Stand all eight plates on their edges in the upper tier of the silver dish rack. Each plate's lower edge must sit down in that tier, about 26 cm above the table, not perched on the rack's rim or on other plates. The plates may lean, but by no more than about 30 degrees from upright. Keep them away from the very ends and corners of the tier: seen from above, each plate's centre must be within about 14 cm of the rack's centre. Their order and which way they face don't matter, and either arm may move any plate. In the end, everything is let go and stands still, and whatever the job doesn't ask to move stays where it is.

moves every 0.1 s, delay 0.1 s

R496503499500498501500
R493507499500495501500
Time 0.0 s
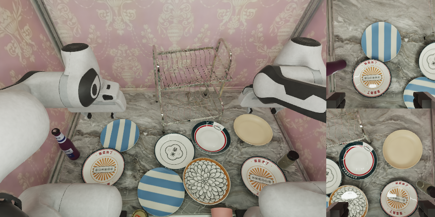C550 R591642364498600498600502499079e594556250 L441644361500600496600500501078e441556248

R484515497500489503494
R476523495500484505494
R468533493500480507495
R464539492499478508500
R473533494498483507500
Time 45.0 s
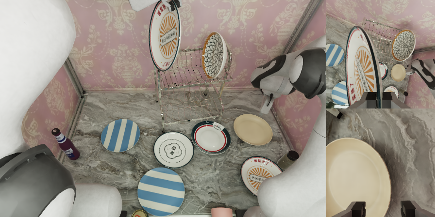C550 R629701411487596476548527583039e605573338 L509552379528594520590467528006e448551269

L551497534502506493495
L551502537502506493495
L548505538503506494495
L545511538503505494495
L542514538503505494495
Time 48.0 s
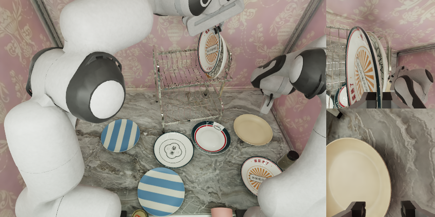C550 R629701411487596476548528583039e605573338 L552593424542589519589456510006e458561319

L507497513502502497495
L506496512503502497495
L506496511503502497495
L505496511503502497495
L505498510502502497495
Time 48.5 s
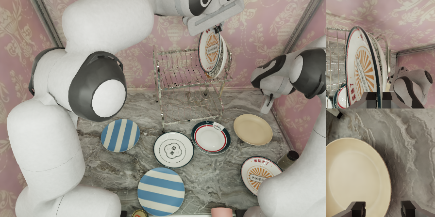C550 R629701411487596476548528583039e605573338 L552593425543588519589455510006e458562321

L504499507
L503500504
L502500501
hold
L500498498
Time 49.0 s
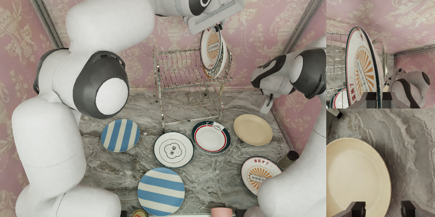C550 R629701411487596476548528583039e605573338 L554593428545587520588453508006e459564323

L499498498
L499499498
L499500498
L499500498
L499500498
L499500498
L499500498
L499500498
L499500498
L498500498
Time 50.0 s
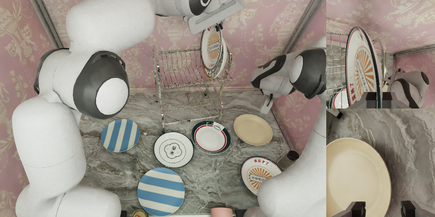C550 R629701411487596476548528583039e605573338 L554592428545587520588452508006e459564323

L498500498
L498500498
L498500498
R498505501 L498504498
R497509502 L498509497500501501495
R496516504501500500500 L498515497
R496523506 L498519497500502501495
R496528506502500500500 L498521498
R497531506 L498521499
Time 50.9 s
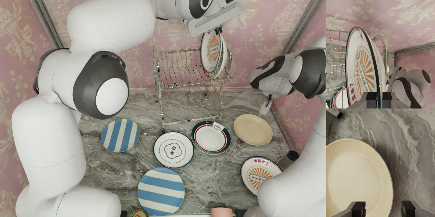C550 R628702411487596476548528583039e605574339 L554596427545587518588453507006e459564322

R498526506 L498515499
R499523505 L497513499
R500520505 L496511499
R500518505 L495510499
R500515505 L495507499
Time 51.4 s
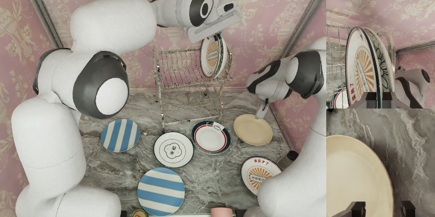C550 R627709410488596475547527584039e605577341 L554602427545587518588453506006e458563322

R500515504 L493508499
R500516503 L492510499
R500516503 L492511499
R500516503 L493511499
R500515503 L494508499
